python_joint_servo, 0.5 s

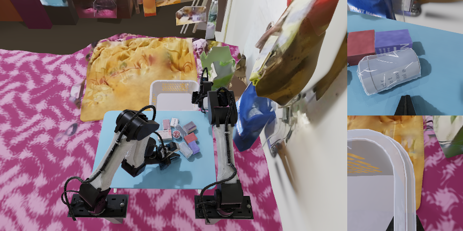R joints 3 159 101 16 -5 7, 625 -182 -14, 73 12 -67, 3 -99 -15, 15. L joints -37 147 29 87 33 17, 238 -62 17, 25 -87 -43, -96 -28 2, 0. Camera -150 -42 952, 55 0 -83, 1 -100 1
right.servo_j([0.052, 2.777, 1.765, 0.275, -0.080, 0.127])
right.gripper.move(0.015)
left.servo_j([-0.638, 2.571, 0.514, 1.519, 0.578, 0.301])
left.gripper.move(0.000)

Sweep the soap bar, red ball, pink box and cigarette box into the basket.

right.gripper.move(0.000)
left.servo_j([-0.546, 2.642, 0.671, 1.442, 0.668, 0.336])
